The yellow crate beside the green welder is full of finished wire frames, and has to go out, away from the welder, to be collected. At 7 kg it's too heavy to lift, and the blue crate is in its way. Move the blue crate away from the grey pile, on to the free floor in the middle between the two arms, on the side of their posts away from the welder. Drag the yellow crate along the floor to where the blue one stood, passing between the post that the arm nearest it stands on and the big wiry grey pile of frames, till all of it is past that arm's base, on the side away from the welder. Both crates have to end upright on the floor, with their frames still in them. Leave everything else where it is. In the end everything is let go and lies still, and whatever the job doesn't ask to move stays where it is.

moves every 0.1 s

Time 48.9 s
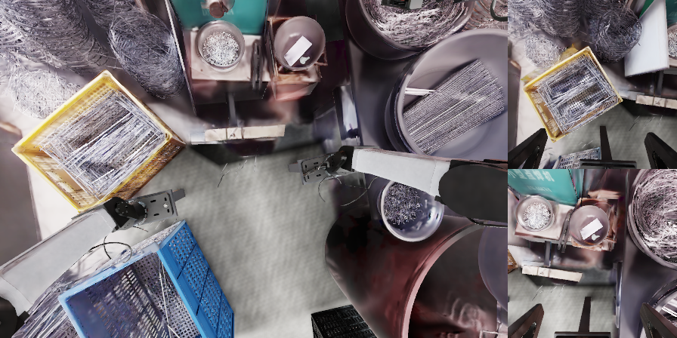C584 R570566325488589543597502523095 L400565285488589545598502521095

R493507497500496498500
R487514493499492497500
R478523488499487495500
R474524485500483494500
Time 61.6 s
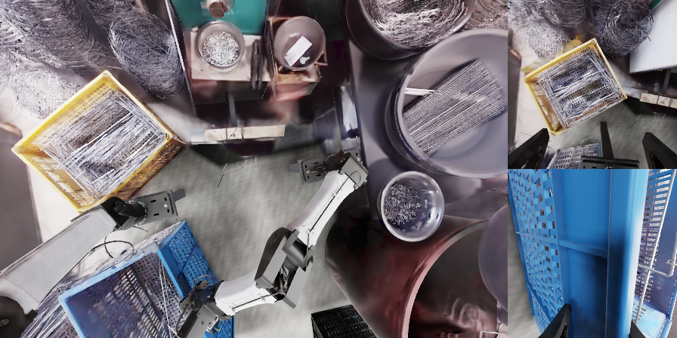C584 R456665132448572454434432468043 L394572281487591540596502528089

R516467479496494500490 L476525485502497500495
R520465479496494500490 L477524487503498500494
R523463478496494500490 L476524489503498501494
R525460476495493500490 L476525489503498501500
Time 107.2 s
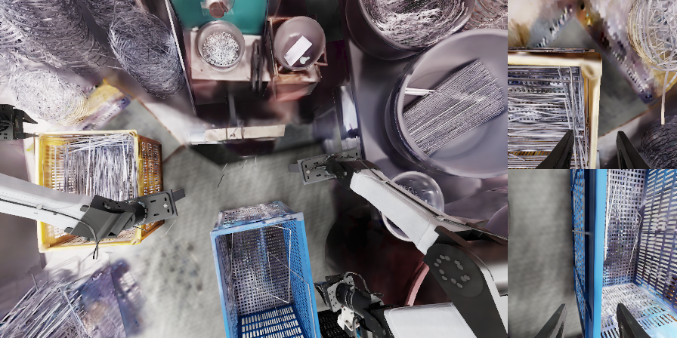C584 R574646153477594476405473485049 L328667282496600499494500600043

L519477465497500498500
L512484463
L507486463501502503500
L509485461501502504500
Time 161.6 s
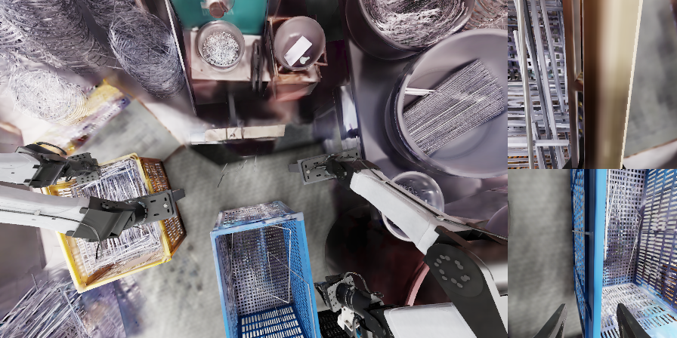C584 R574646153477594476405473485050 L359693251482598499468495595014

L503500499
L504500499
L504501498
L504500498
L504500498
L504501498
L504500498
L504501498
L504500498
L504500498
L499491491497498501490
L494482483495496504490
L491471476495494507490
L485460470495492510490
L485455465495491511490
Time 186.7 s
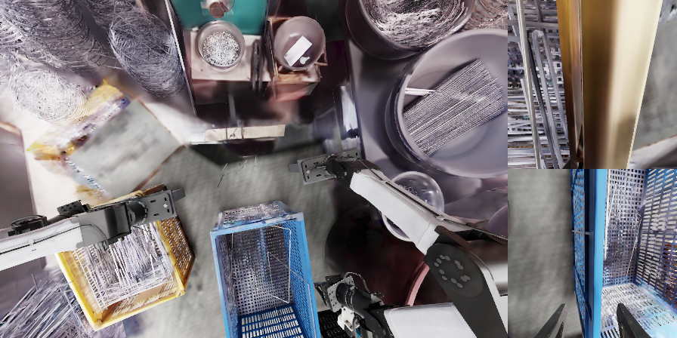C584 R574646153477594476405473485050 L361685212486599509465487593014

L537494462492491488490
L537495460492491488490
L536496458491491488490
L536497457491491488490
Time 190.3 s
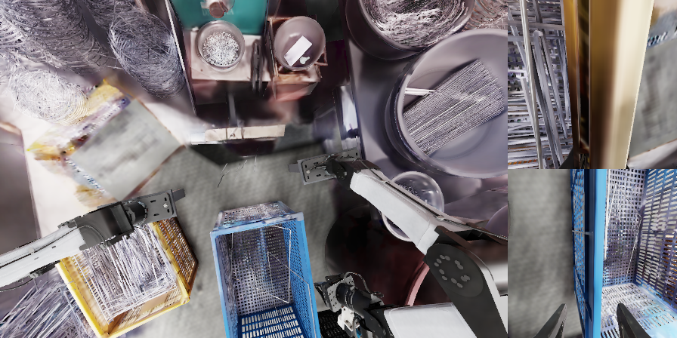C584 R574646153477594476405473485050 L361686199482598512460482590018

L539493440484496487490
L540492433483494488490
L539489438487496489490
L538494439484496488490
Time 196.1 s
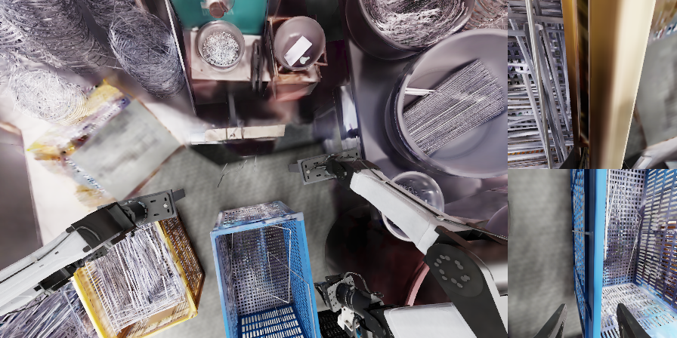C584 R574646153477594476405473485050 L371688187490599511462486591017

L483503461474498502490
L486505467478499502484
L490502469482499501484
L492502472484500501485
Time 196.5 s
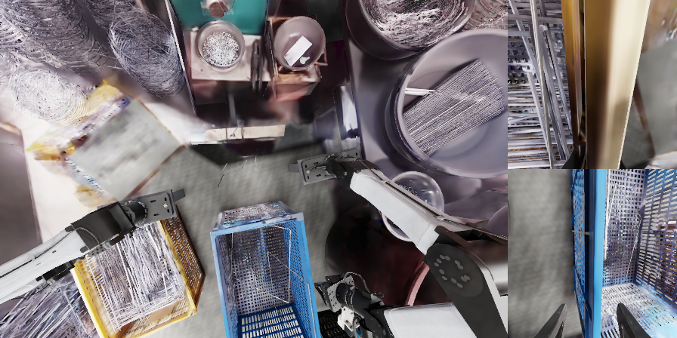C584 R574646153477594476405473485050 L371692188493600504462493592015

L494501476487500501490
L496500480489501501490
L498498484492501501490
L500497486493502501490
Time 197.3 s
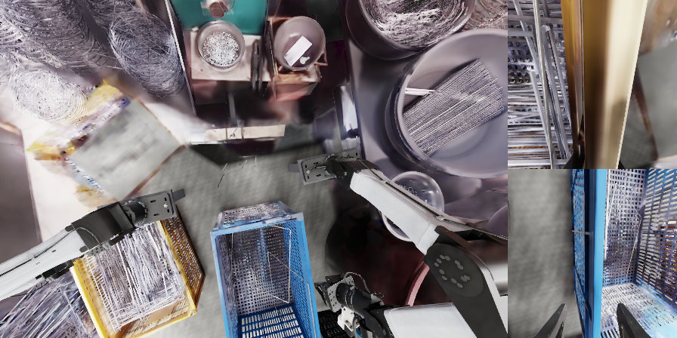C584 R574646153477594476405473485050 L371692188493600501461496592014

L503498495496503500490
L503498495497503500490
L503498495497503499490
L503497495497503499490
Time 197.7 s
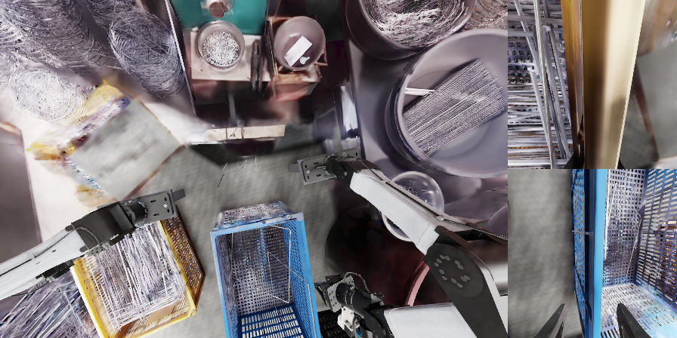C584 R574646153477594476405473485050 L371692188493600501461497592014

L500500500500500500490
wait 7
L490489483495498504490
L480478467490497508490
L478465455487496510490
L477453443485495512490
L477455444486495511490
L487455445487494508490
L498458447487493504490
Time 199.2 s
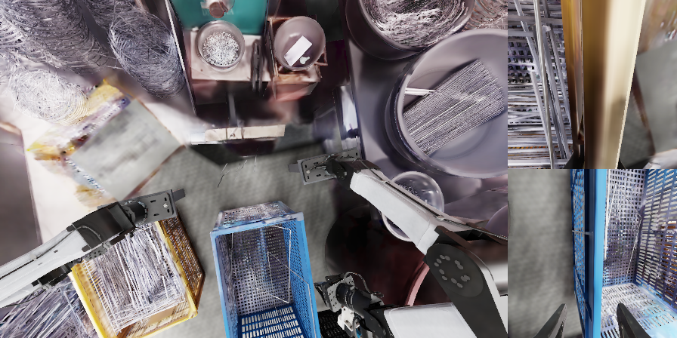C584 R574646153477594476405473485050 L372687187491600504462493592014

L508463451488493500490
L517468455488492496490
L525475460488493493490
L533480464488494490490
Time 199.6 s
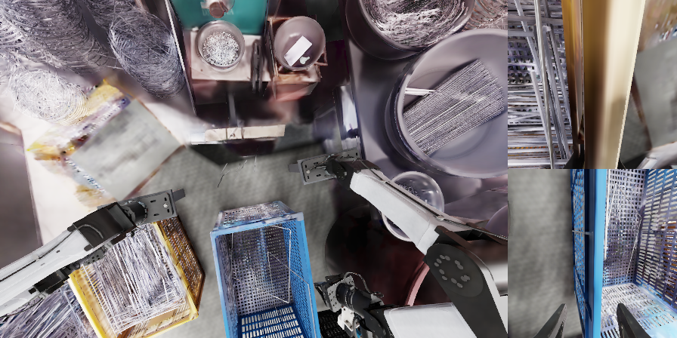C584 R574646153477594476405473485050 L372684185490599507462490592014

L539483466488495489490
L544485468488495487490
L544486468487496487490
L544483462486495487490
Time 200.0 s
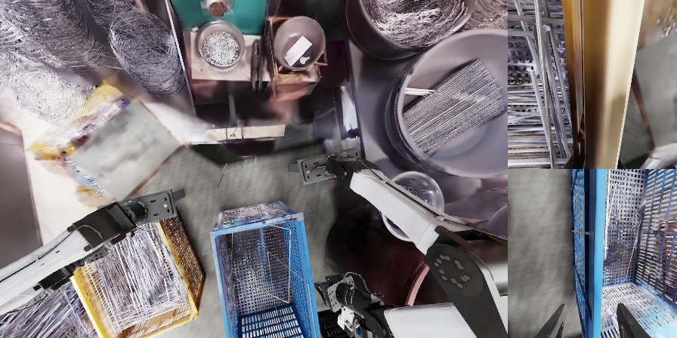C584 R574646153477594476405473485050 L375685186490599507463490592014

L546478463488497488490
L543483463487497487490
L544483458486495487490
L545477460488497488490
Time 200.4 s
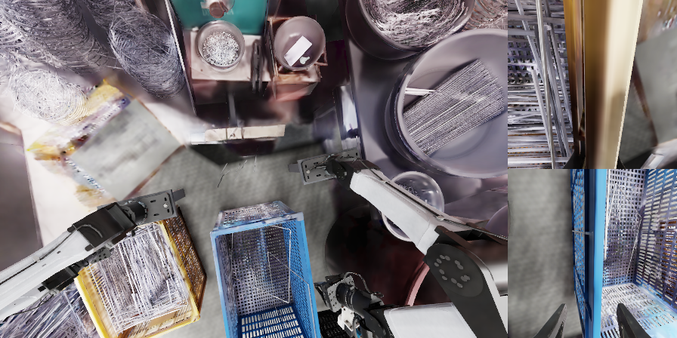C584 R574646153477594476405473485050 L377685187490599507465490593014

L546481457486496487490
L546477459488498488490
L545482457485498487490
L545479458487499488490
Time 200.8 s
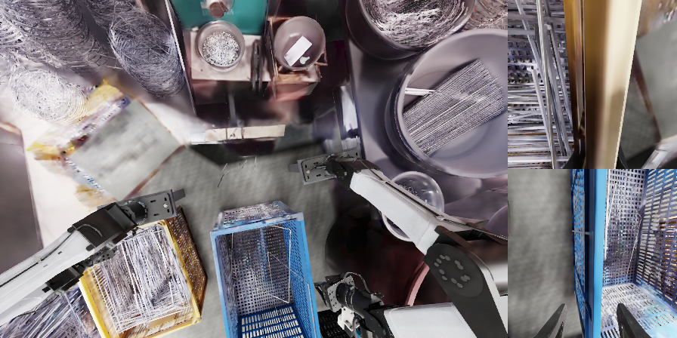C584 R574646153477594476405473485050 L381685187490599508468490594014

L541484459486499488490
L541482456486499488490
L539485457484499488490
L536486452482497488490
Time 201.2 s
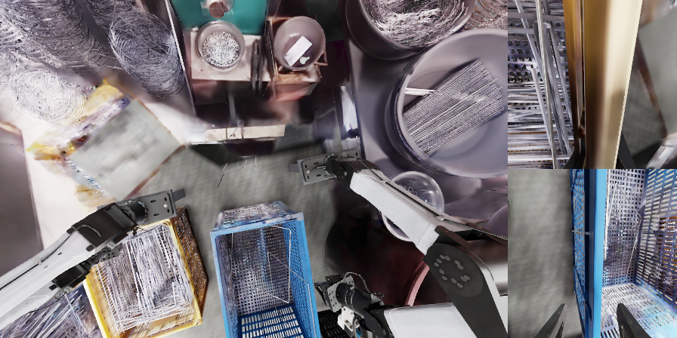C584 R574646153477594476405473485050 L385686188492599507471491595014

L538479447483497489490
L540474449485499490490
L536483452483500489490
L533486447481498489490
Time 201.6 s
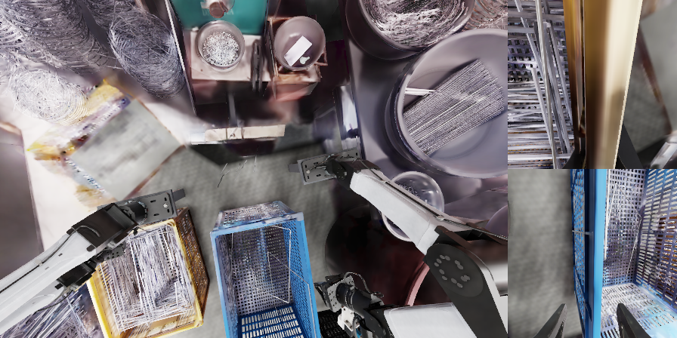C584 R574646153477594476405473485050 L388686188493599508473491596015

L536477443482499489490
L537475445483500490490
L537480442481499488490
L537476443483501490490
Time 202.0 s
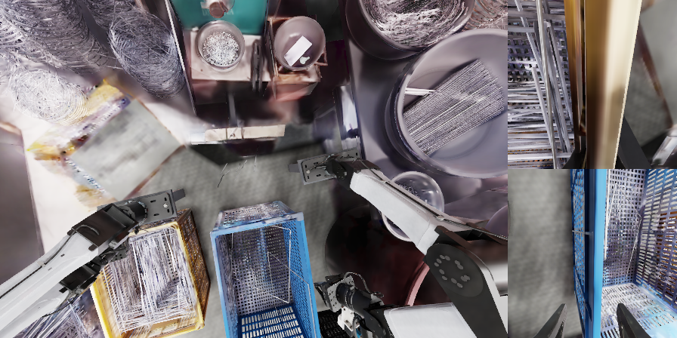C584 R574646153477594476405473485050 L392685187493599509476489596015

L527482445480500490490
L523478435478498492490
L507474433478499499490
L505479431476497498490
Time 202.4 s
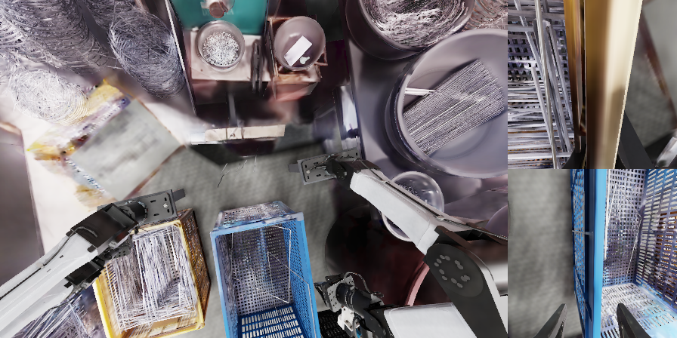C584 R574646153477594476405473485050 L394687188494599508477490597015

L503475432478498499490
L487481427474498505490
L485479428475498505490
L484484431475498505490
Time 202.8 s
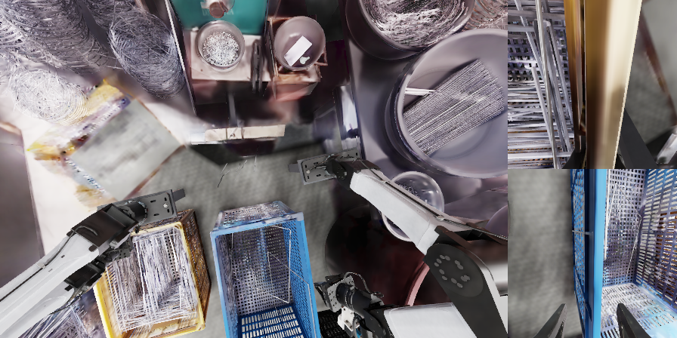C584 R574646153477594476405473485050 L395686187494599509478490597015

L483487431475498505490
L483488431475498505490
L483490430475498505490
L482491430475498505490
L482493430475498505490
L482494429475498505490
L482495429474498505490
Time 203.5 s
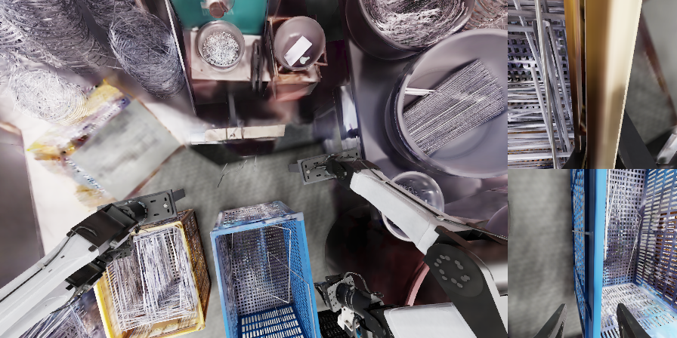C584 R574646153477594476405473485050 L395687188493599509478489597015

L481495428474498505490
L481495427474498505490
L481493426474498505490
L481491425474497505490
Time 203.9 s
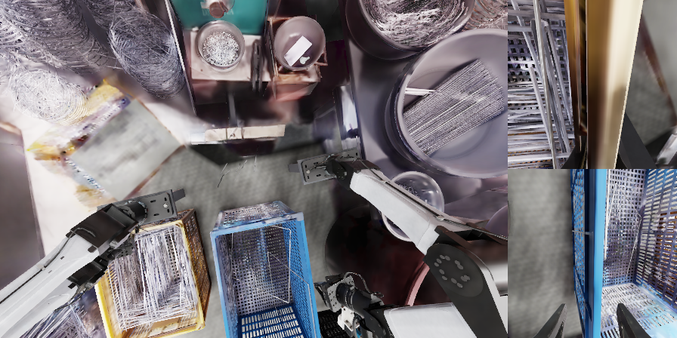C584 R574646153477594476405473485050 L395688188493599510478488597016

L480490425473497505490
L481490425473497505490
L500500500500500500490
hold
L499499498
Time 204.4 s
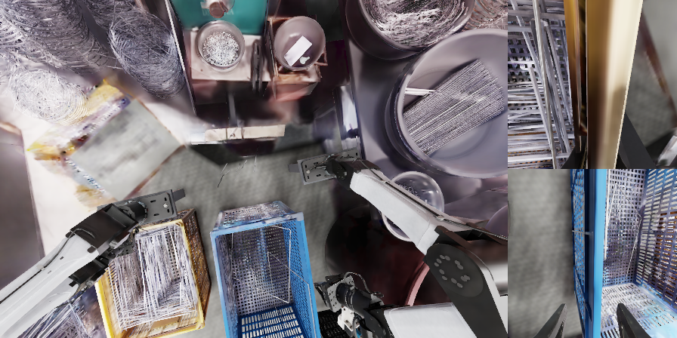C584 R574646153477594476405473485050 L395689189493599509478489597016

L499496495
L499495496
L498495497
L498495497
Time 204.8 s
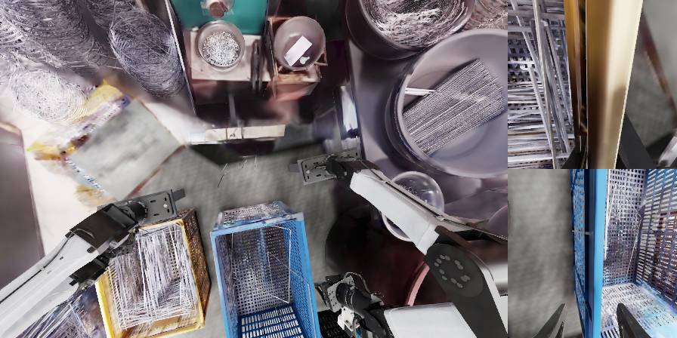C584 R574646153477594476405473485050 L395690189493599509478490597016

L498494498
L498494499
L497494499
L496494499
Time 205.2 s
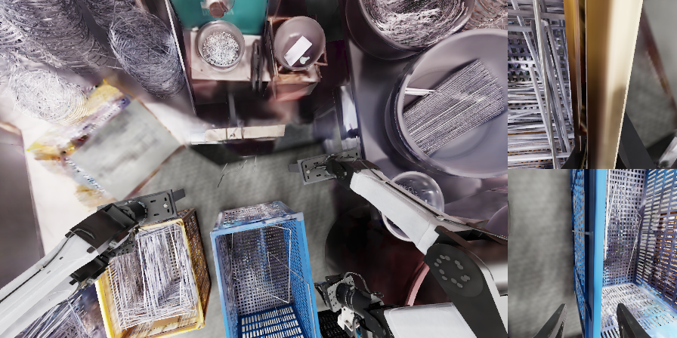C584 R574646153477594476405473485050 L395690189494599508478491597016

L496494499
L496493500
L495493501
L496493501
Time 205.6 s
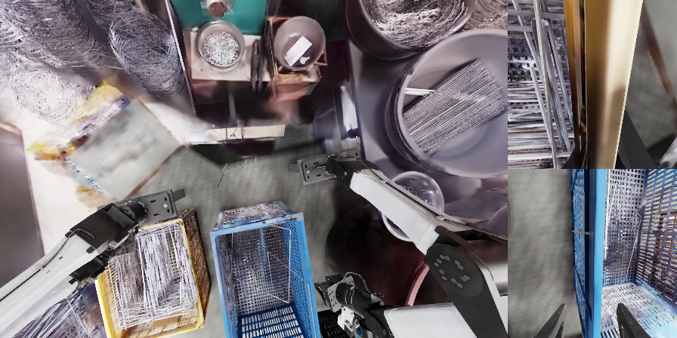C584 R574646153477594476405473485050 L395690189495600507478492597015

L496493501
L495493501
L495493501
L495495502500500502490
L495497502499499502490
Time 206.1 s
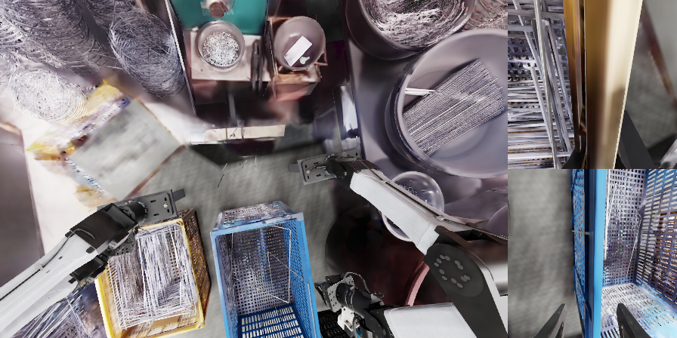C584 R574646153477594476405473485050 L395690189495600506478493597015

L495498503498499502490
L495499503497499502490
L495500504
L495501504498499502490
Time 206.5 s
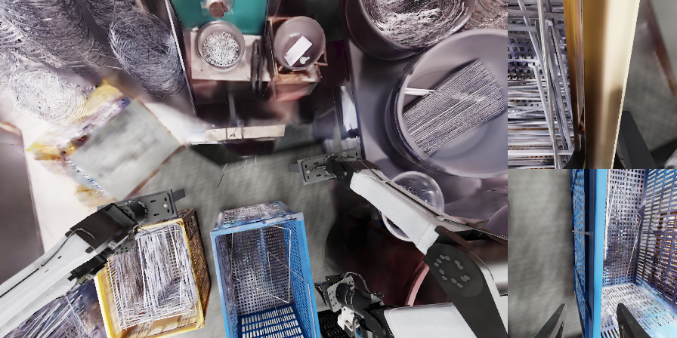C584 R574646153477594476405473485050 L395690189496600502478497597014

L495501504499499502525
L495501504500499502525
L495501504501499502520
L496501503
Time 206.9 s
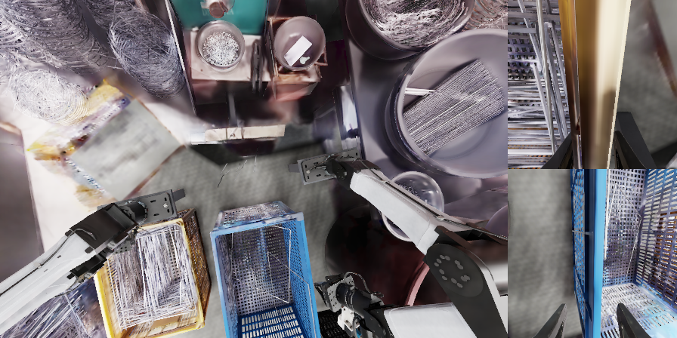C584 R574646153477594476405473485050 L394690189496600500478499598037

L496501503
L497501503
L495493502
L494485501501500502500
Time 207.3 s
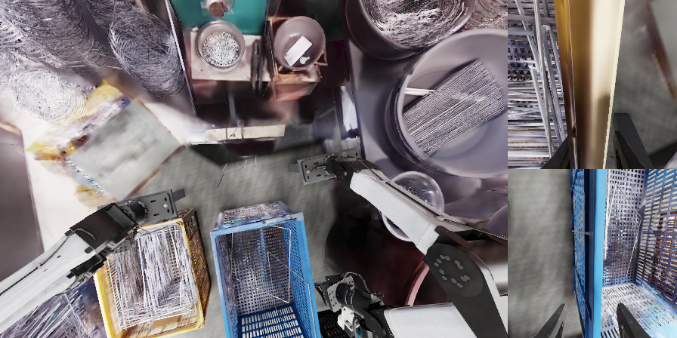C584 R574646153477594476405473485050 L394690190495600501477498597037

L491471499500500502500
L488460496498500502500
L486454494
L488454496
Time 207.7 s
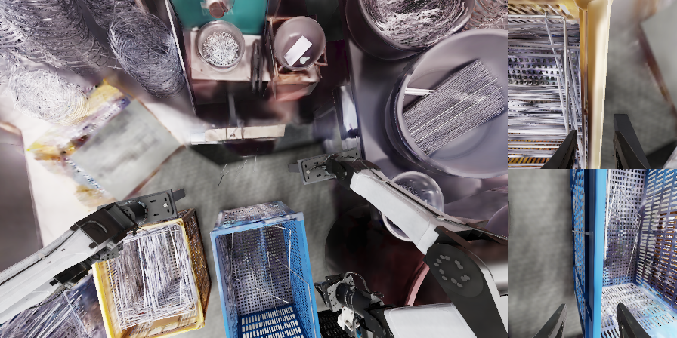C584 R574646153477594476405473485050 L388678188490599497478501598037

L489454495502499497500
L488453494503499496500
L487451493503499496500
L487450492504500495500
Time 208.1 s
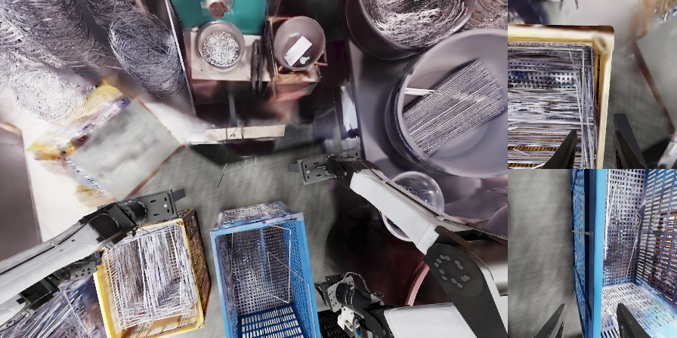C584 R574646153477594476405473485050 L381663183489599496478501597037

L495465497504500495500
L502480502504500495500
L509493508504500495500
L506495506502500496500
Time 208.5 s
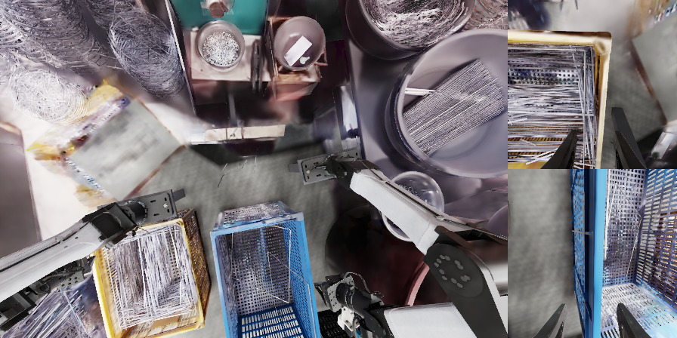C584 R574646153477594476405473485050 L380658183493600500477499597037

L501494501
L499494498
L498494496
L496495495
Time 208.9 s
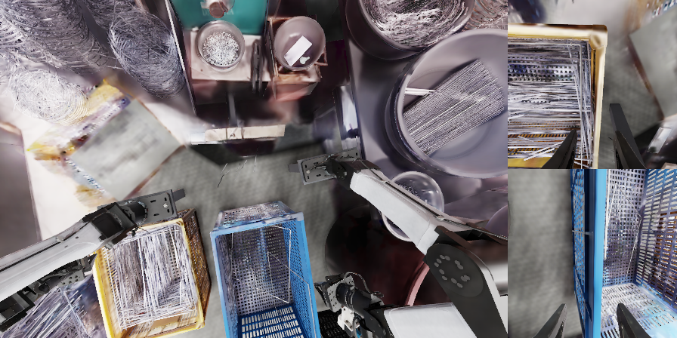C584 R574646153477594476405473485050 L381657184494600501478498597037

L496496495
L498498496
L500499497
hold
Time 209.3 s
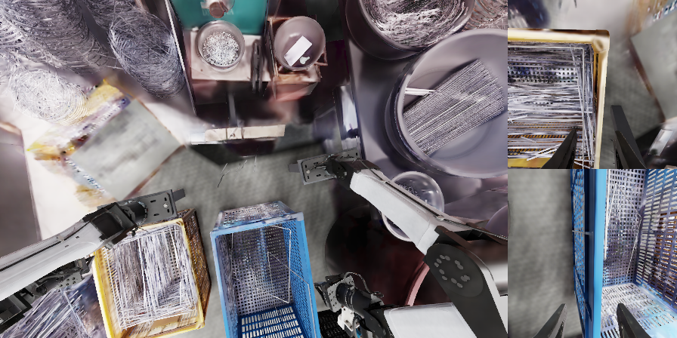C584 R574646153477594476405473485050 L381656183494600500477499597037

hold
hold
hold
hold
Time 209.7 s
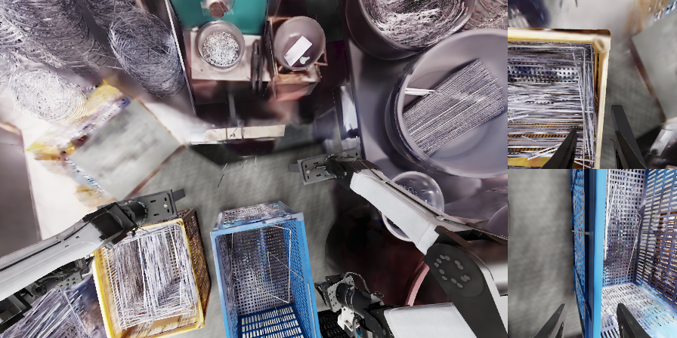C584 R574646153477594476405473485050 L381656183494600499477499597037

hold
hold
hold
hold
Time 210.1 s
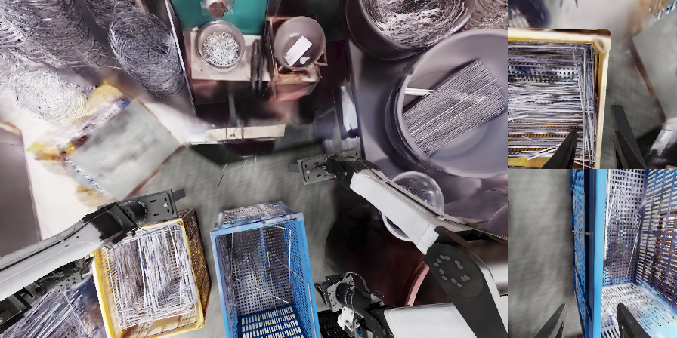C584 R574646153477594476405473485050 L381656183494600499477499597037

hold
hold
hold
hold
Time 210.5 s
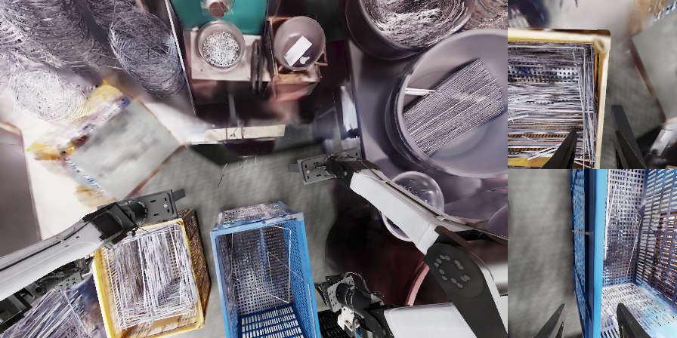C584 R574646153477594476405473485050 L381656183494600499477499597037

done
